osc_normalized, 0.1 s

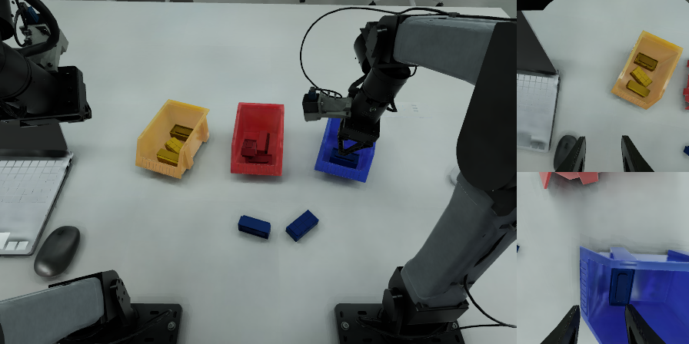R 334 -181 97, 4 15 -99, 97 -26 0, 43. L 271 291 240, 49 7 -87, 14 -99 -1, 36. Camera -77 1 567, 58 0 -81, 0 -100 0

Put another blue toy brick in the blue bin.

[-0.028, 0.049, 0.006, 0.002, -0.022, 0.084, -0.06, 0.000, 0.000, 0.000, 0.000, 0.000, 0.000, 0.22]
